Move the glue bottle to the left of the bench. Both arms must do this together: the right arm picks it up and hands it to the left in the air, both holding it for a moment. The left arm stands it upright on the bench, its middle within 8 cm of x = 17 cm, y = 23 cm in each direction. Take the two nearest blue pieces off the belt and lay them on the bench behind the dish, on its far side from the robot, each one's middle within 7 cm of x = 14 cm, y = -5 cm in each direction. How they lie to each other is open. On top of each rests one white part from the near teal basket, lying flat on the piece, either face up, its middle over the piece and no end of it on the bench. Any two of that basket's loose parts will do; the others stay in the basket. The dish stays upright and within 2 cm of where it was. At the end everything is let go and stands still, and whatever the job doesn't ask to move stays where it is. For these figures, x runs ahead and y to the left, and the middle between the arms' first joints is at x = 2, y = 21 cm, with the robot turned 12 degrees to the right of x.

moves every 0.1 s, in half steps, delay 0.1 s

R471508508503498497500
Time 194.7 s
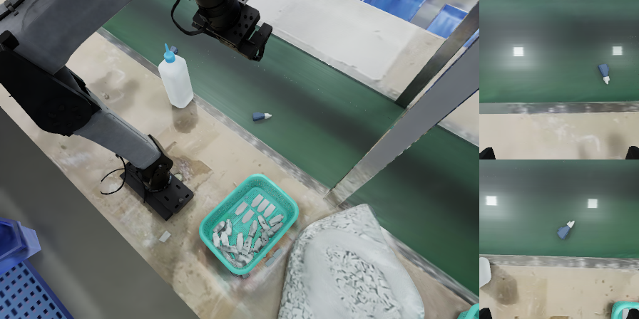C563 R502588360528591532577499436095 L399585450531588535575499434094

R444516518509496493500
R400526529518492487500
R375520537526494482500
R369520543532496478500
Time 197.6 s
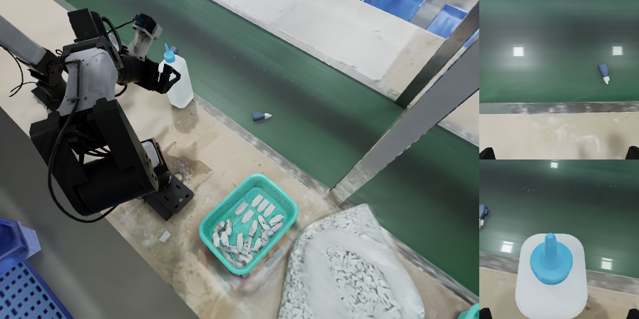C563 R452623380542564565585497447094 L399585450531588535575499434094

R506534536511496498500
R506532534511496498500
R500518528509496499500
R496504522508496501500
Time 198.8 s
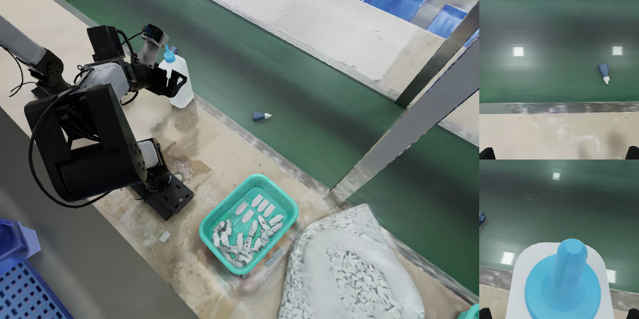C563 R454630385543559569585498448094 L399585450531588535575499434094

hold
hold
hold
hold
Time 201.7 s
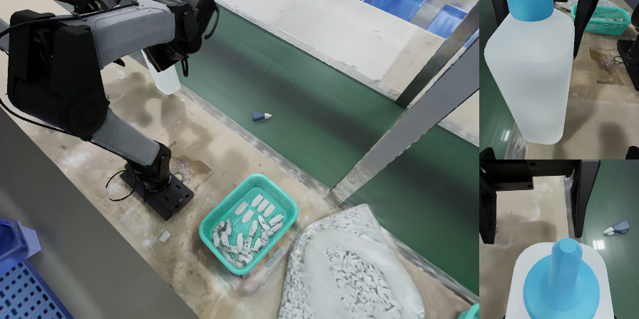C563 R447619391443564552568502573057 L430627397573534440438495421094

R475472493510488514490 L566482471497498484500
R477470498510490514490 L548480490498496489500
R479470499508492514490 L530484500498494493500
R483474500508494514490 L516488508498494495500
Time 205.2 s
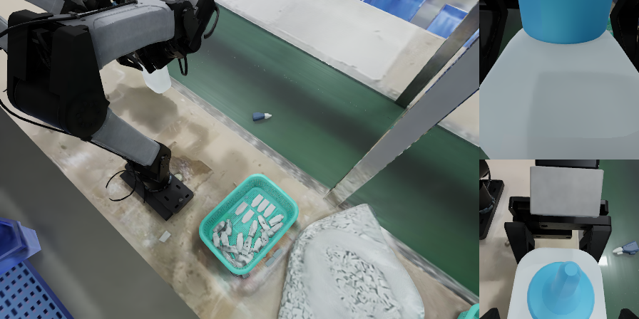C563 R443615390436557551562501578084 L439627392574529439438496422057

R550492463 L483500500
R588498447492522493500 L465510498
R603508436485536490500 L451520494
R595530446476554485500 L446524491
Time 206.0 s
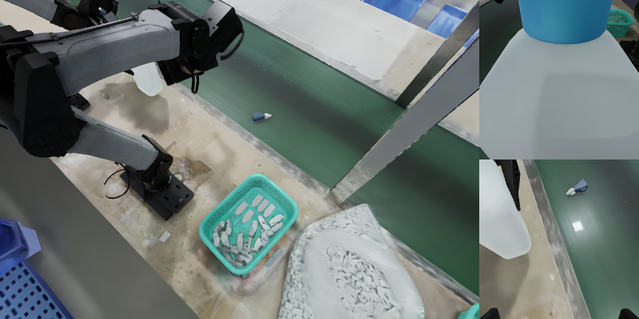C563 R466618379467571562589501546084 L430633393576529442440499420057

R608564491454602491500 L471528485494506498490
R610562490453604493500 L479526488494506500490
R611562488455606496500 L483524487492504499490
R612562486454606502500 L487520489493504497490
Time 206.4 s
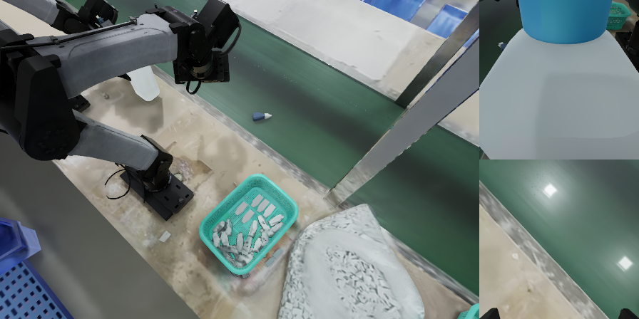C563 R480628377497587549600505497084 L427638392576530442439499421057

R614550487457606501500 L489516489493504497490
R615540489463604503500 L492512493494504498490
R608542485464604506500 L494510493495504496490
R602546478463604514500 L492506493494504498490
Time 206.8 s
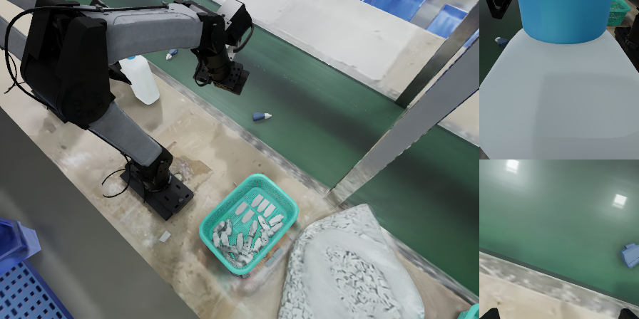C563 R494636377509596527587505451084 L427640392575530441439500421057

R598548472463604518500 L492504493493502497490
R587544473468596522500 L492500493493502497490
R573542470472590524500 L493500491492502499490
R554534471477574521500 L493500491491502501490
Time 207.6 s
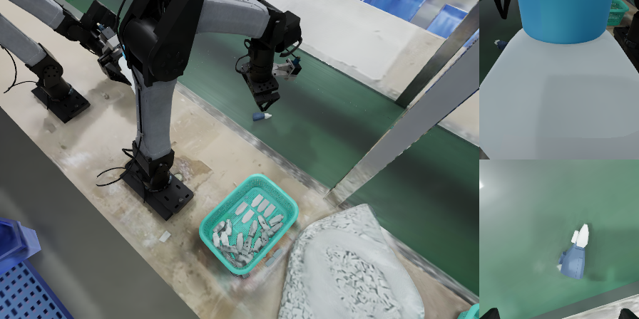C563 R514646375500600503534503406084 L426641391575528441438501422057

R500508487491508501500 L497500497
R503508491493506502500
R503508491493504502500
R503508491494502500500
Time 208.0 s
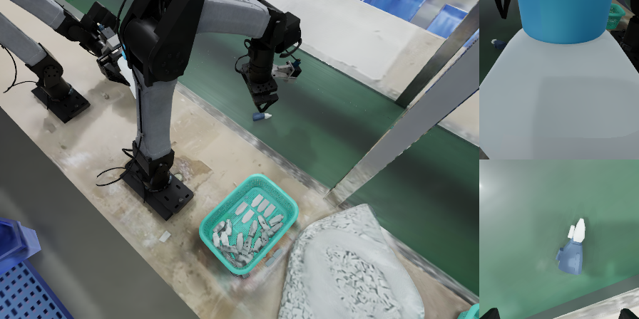C563 R514646374499600502531502405084 L425641391575527440438497422057

R503508491494502500500
R503504493
R502504494
R503500497
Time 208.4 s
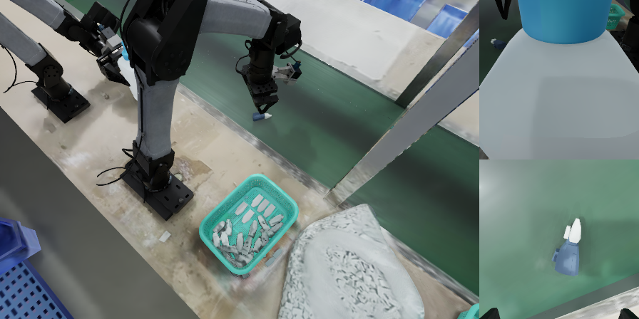C563 R514647373498600499530500404084 L425641390575527439438497422057

hold
hold
hold
hold
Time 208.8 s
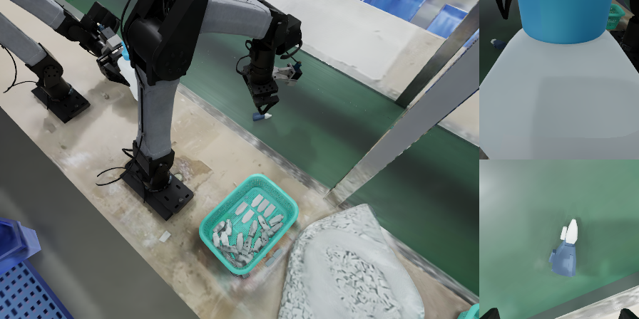C563 R514647373498600499529499404084 L425641390575527439438497422057

hold
R499500502500498500460 L501500503503500499537
R499500502500498500460 L499500502502500501537
R499500502500498500474 L499504502501498503525
R497502501500498500495 L496510499500496504500
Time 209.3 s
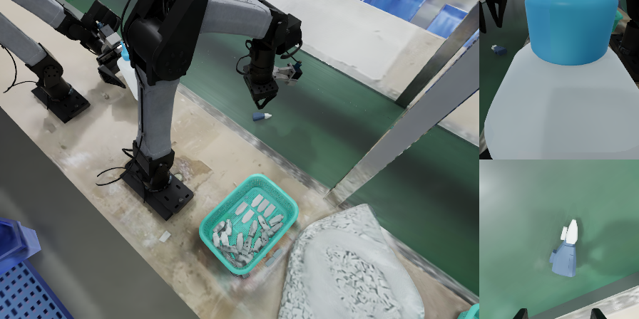C563 R514647373499600499529499404042 L426639391575525438436499423093

R498502499 L496512499500496506500
L496512500500496506500
L496512500500496506500
L496512500500496506500
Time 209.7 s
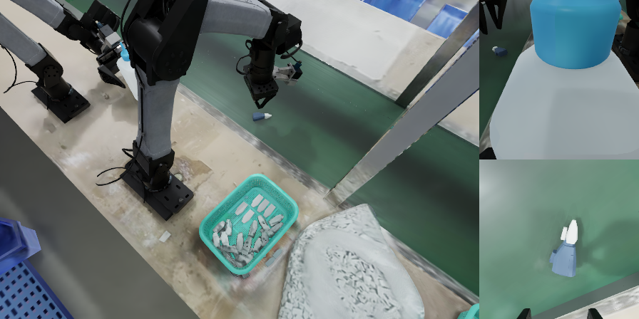C563 R514647373499600499529499404040 L426639391575525439437500423093

R501516498 L482506513505492510500
R501530498 L469498527508486514500
R503546497 L455488541513482518500
R504556495 L448486542515482518500
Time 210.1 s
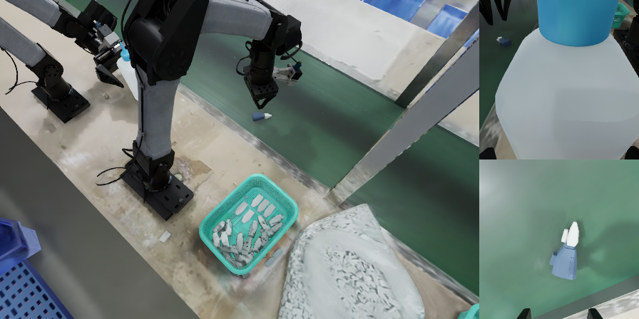C563 R514649373498600499530499405040 L423639395578530446443499418093

R505554498501502498500 L431486549515474529500
R507550498 L413486555513468539500
R508544501 L438494558512454547500
R510540502 L470506551509446550500
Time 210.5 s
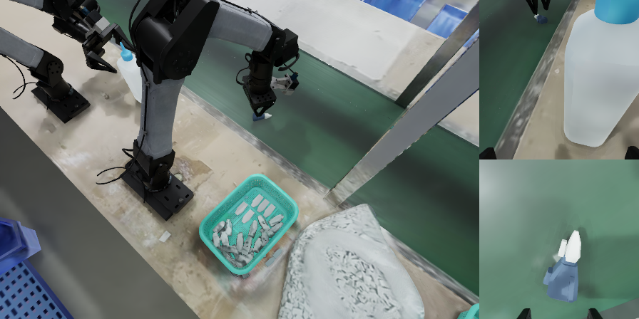C563 R514657372498600498530499405040 L413636408583546469463503407093

R508534501 L500520547503438555500
R507530498 L514528565496422556500
R505526498 L524532586490408556500
R503526497 L526530597490400556500
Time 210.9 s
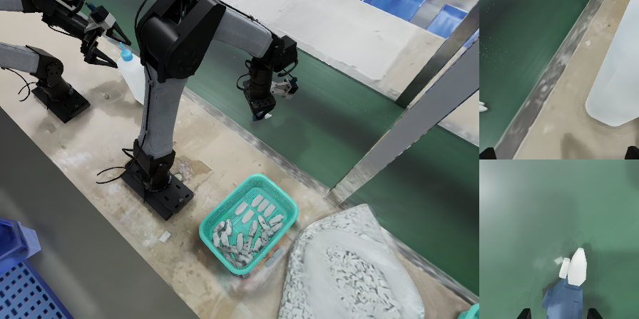C563 R515661372498600499530499405040 L414637411575565487482502402093

R503520497 L534516604493396553500
R501514496 L541504609497396548500
R501510496 L543500603496396545500
R500508496 L542502594495398543500
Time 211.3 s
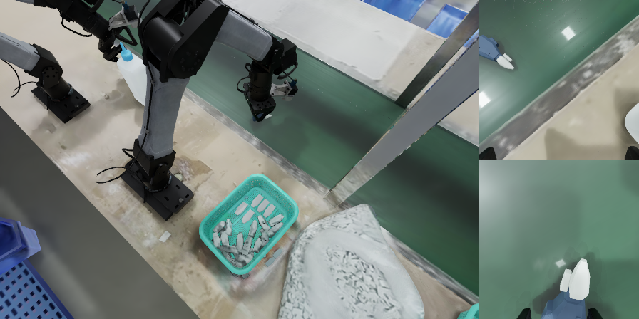C563 R515663373499600499530500405040 L420643421547588510528495404093

R500508496 L542502582489400541500
R498508493 L542504571483402541500
R500506496 L538510559475406540500
R500504496 L536512547471408538500
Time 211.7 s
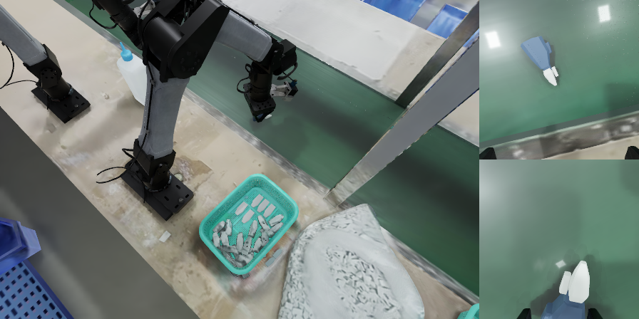C563 R515663372499600499530499405040 L430644431525595517563497423093

L528514534468416535500
L521514523467424531500
L508512514469438525500
L502510507473448522500
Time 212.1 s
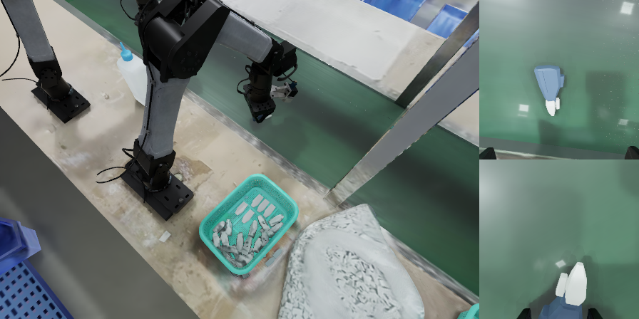C563 R515664372499600499530499404040 L440646438506600507590498456093

L489506500481464516500
L486506497487478512500
L483506494492490510500
L487504500495494509500
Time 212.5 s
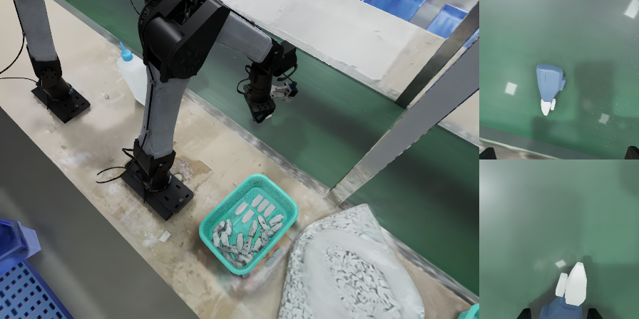C563 R515664372499600499530499404040 L440646438502600501595499468093

L490504503497496507500
L492504505497496507500
L494504504500498506500
L495504502
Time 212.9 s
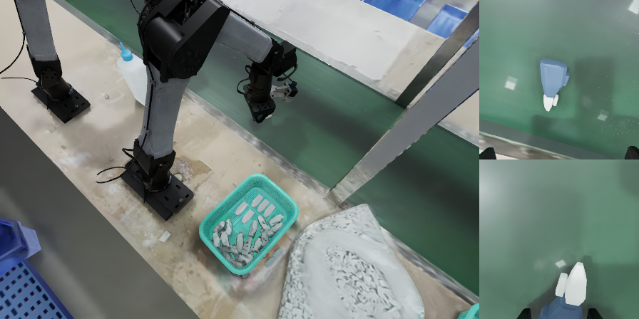C563 R515664372499600499530499404040 L440646438500600499595500470093

L497502501
hold
hold
hold
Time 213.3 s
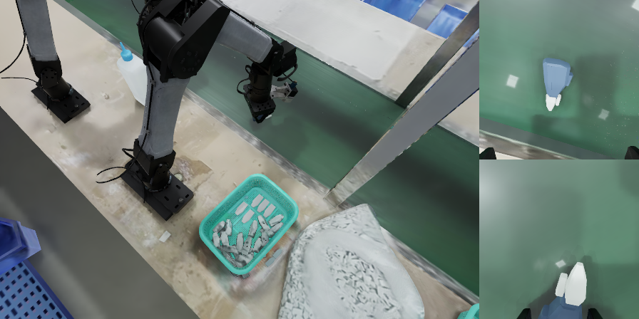C563 R515664372499600499530499404040 L439647438498600499595501470093

hold
hold
hold
hold
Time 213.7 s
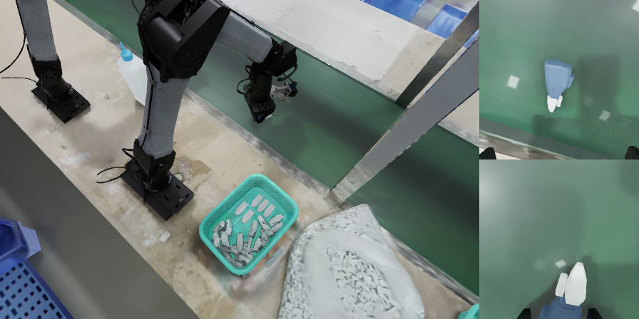C563 R515664372499600499530499404040 L439647439498600499595502470093

hold
R500500500500500500474 L501500498500500500460
R500500500500500500474 L500500500500500500460
R500500500500500500486 L500500500498500499465
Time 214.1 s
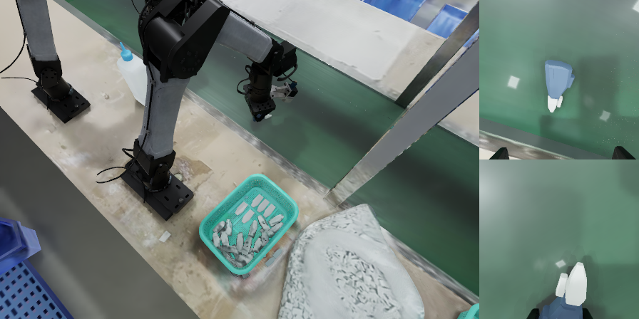C563 R515664372499600499530499404028 L439647439498600500595502470064

R500500500500500500488 L500500500498500499485
R500500500500500500488 L501500498500500500492
R500500500500500500488
hold
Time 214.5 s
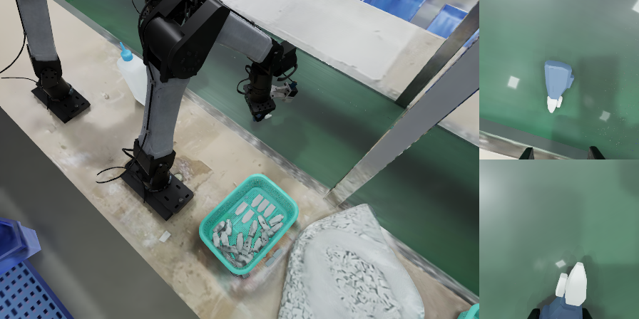C563 R515664372499600499530499404028 L439647439498600500595502470040

hold
R500472500 L502510511
R500446500 L506520524
R478410483502490501490 L509534533
R464376470503480497490 L512542543501498498500
R430390442506464496490 L511542538
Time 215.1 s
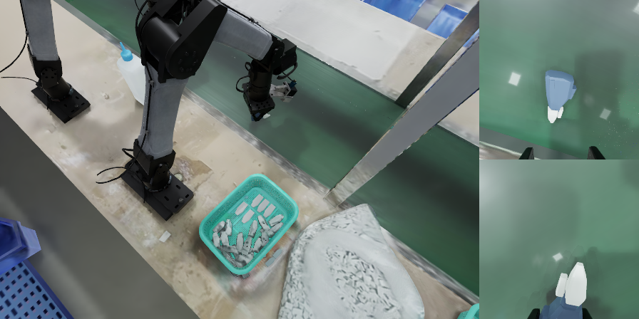C563 R513659370497600497531498405028 L439650441496600498596503472040

R400428418503452499490 L513542533
R384474405497446503490 L513538522502504494500
R392490413499444504490 L511536517502504494500
R411490430502446501490 L507534511
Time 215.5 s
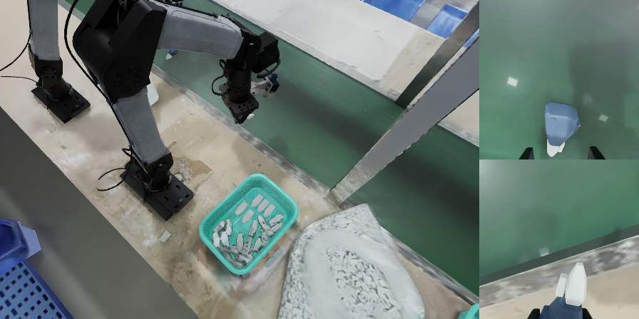C563 R498648357498600498549499413028 L441657445497600499596503473040

R422488439505450498490 L500534504
R438504455505458498490 L497534501
R447522463503464499490 L496534500
R469536480503474499490 L496526500
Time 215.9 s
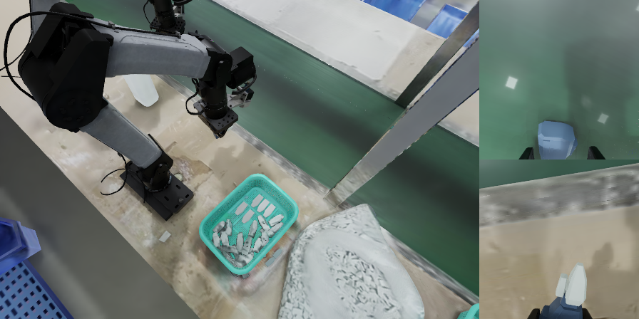C563 R484650345497600498567500426028 L442661446498600500596502473040

R489542496505482498490 L494518500
R507534511507488494490 L496512500
R513530518509492493490 L494510500
R513526518507494494490 L494510498
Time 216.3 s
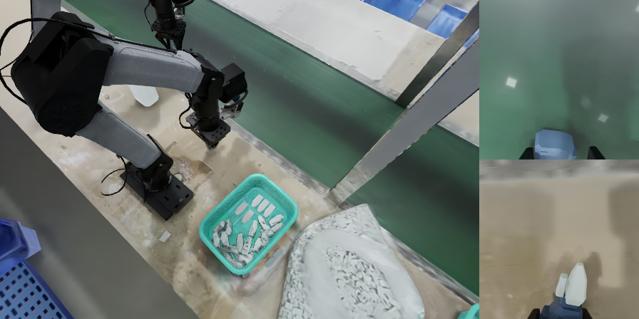C563 R481656342496600496571500430028 L442662446499600500596501473040

R510524514507494494490 L493510497
R510514514506494496490 L494510498
R508506512506496496490 L496508499
R507502511506496496490
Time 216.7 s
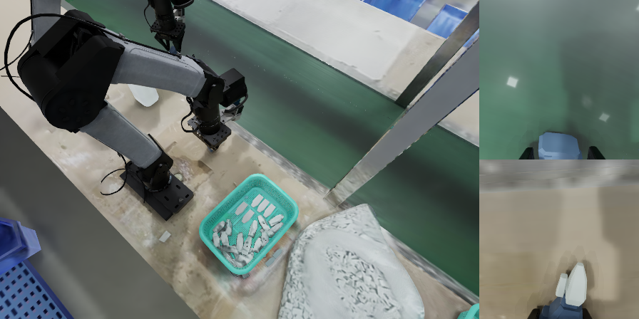C563 R481659343497600497571500430028 L441663446498600500596502472040

R505502510503496497490
R505502510503496497490
R505502510503496497490
R505502510503496497490
R505502510505496498490
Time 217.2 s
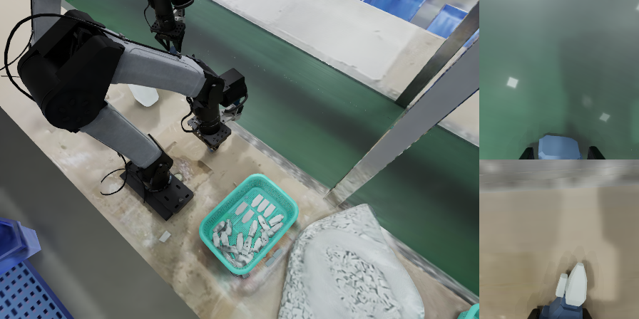C563 R481659343497600497572500430028 L441663446498600500596501471040

R505502510505496498490
R505502508
R505502508
R505502508
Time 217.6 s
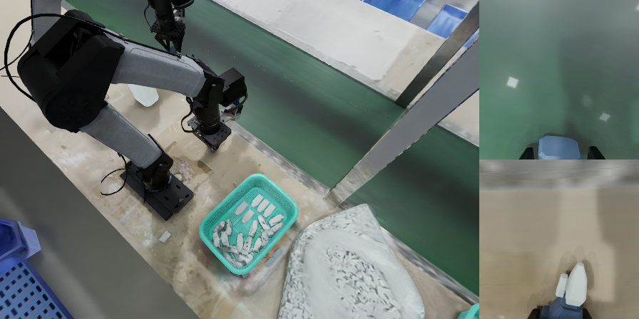C563 R481659343498600497573499431028 L441663446498600499596501471040

R505502508
R505500508505500498515 L500498500500500500475
R505500508505500498515 L498500499500500500475
R504500508503500499511 L498500499500500500486
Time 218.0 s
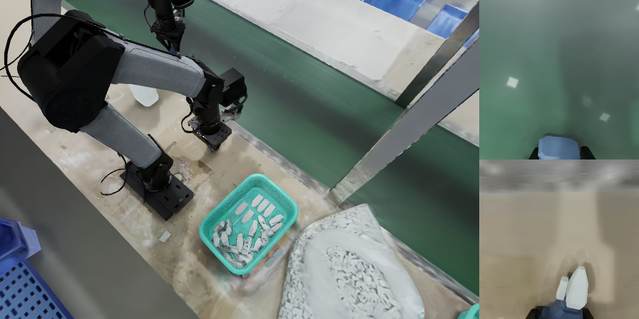C563 R482660343499600498573499432035 L441663446498600499596501471028

R496498500 L500498500500500500488
R491498497 L500498500500500500488
R491498495 L500498500500500500488
R492472493 L500472500
R495448492 L500446500
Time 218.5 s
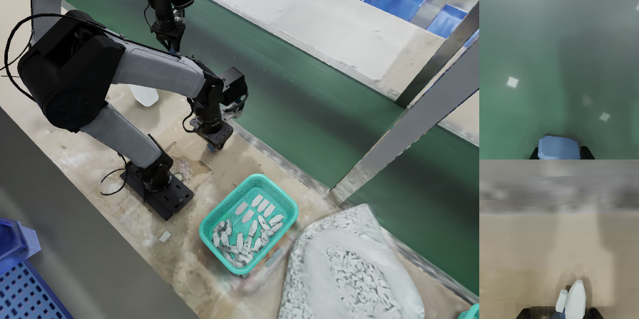C563 R483660344500600499573499432041 L441663446498600499596502471027

R507410469502502501500 L510408474500504500490
R520384446506500496500 L524376453503508497490
R529398400507500494500 L540386410504514495490
R529424370504492495500 L552410372504518495490
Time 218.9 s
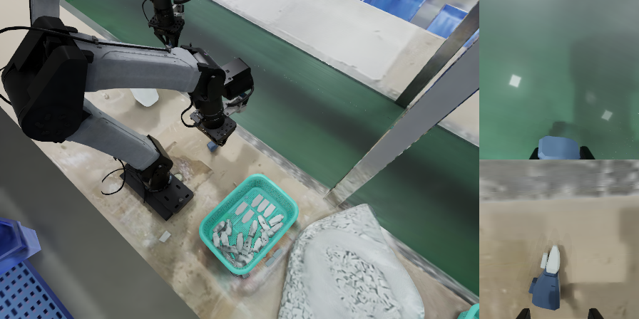C563 R488645339505600504570500429041 L443653441497600498595503468027

R527454352505486498500 L553446351501518496490
R530464357506478496500 L551468352501516498490
R539474365510472491500 L548474360501514496490
R548486371513468488500 L547472362501512496490
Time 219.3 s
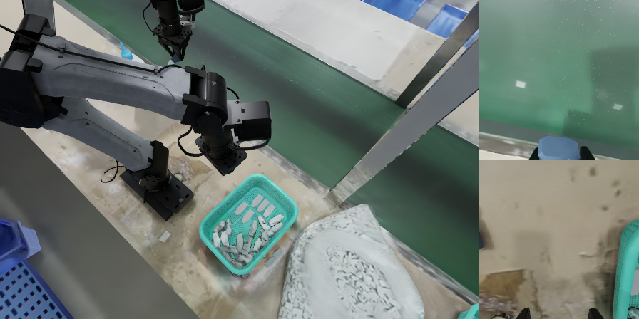C563 R493640316506600506565501424041 L451649419496600499589503455027

R548502383513468488500 L552472361501512496490
R550510395511470483500 L557472359502512494490
R547510419507474481500 L558480362501512496490
R543506435505478481500 L551490363500512500490
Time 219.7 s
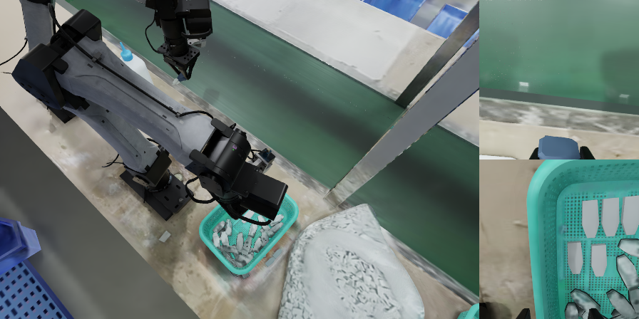C563 R498642296506599513569505428041 L460647396498600500583501444027

R532498461504484484500 L545492374499512502490
R520494480500488487500 L542488381500510500490
R513490494501492492500 L535488394500508500490
R510490497500496494500 L531488400501508503490
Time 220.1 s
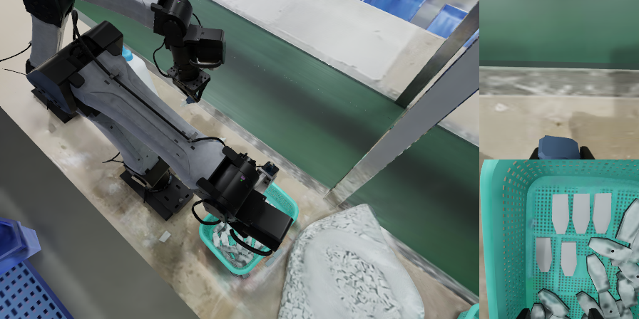C563 R502644290510598516574503433041 L468647375499600500576501436027

R508490496 L521506420501506503490
R508490496 L513524437501504503490
R505492498 L501538464
R503494499 L503542480
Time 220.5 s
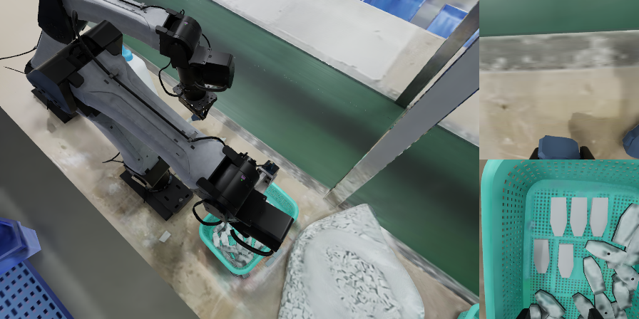C563 R503643289512598516575501434041 L472651361497600501572502431027

L508536490
L507534492
L507532492
L507530492
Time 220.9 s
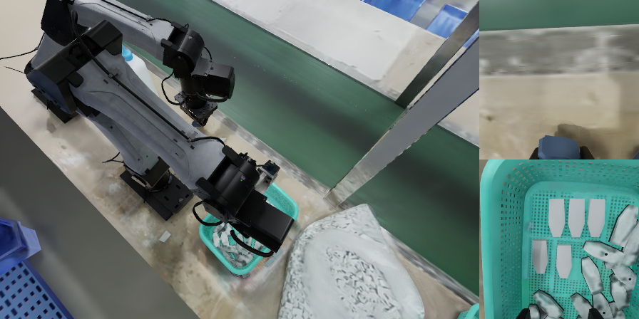C563 R503643289512598516575501434041 L472656361497600501573502431027

L507520494
L507510494
L507504494
L503502493
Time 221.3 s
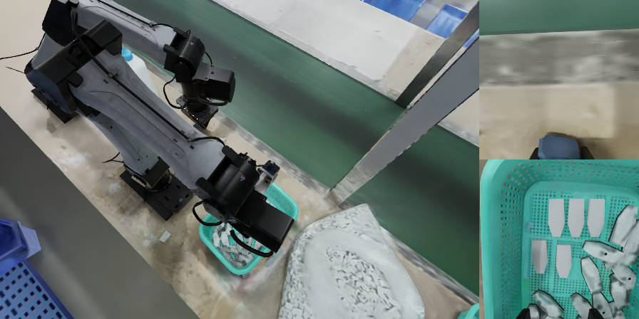C563 R503643289513598516575501434041 L472658361498600500573502431027

L502502494
L502502494
L501502496
L500502496
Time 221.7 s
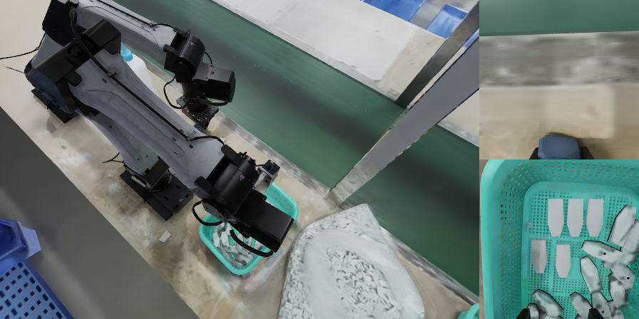C563 R503642289513598516575501434041 L472658361498600500573502432027

L501500496
hold
hold
hold
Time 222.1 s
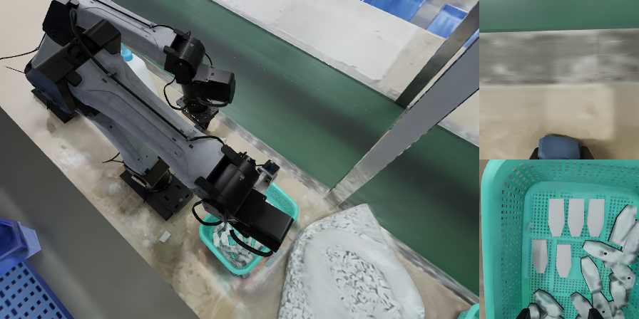C563 R503642289513598516575501434041 L472659360498600500574502432027

hold
R500500500500500500480 L500500500500502500515
R501500498500500500480 L500500500500502500515
R500500500500500500489 L500500500500502500511
hold
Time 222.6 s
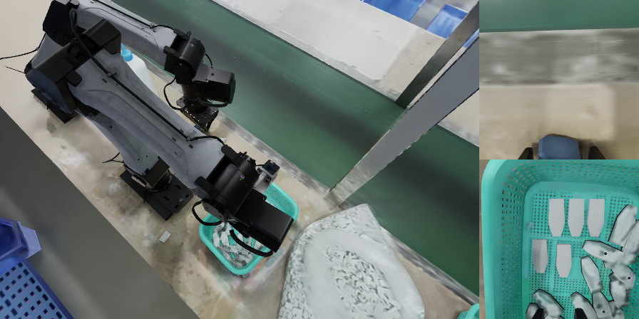C563 R503642289513598516575501434022 L472659360498600500574502432041

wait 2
R500516496 L501470503
R498532493 L500444504
R499548491 L494404534503504497500
R496564494 L483380564506508496500
